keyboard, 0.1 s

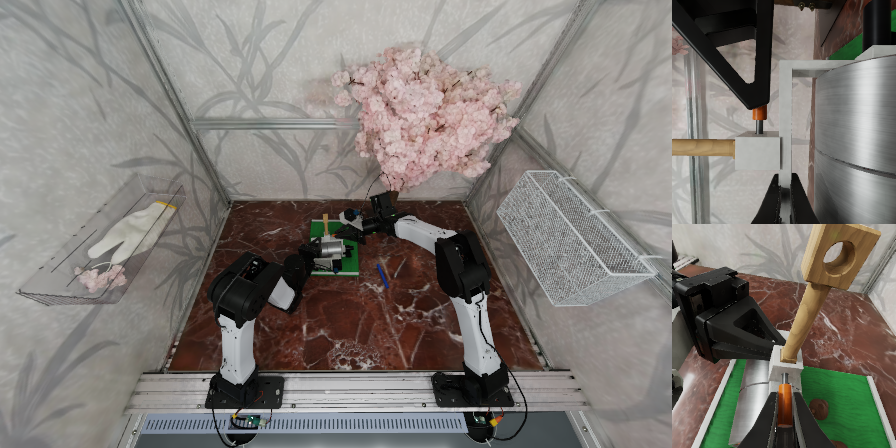R 5 660 502, -94 35 -4, -9 -13 99, 9. L -65 683 489, 35 8 93, 2 100 -9, 8. Camera 797, 0 77 64, 100 0 0

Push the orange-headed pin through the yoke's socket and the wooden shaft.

R> a2 r1 x9 L> a1 x8
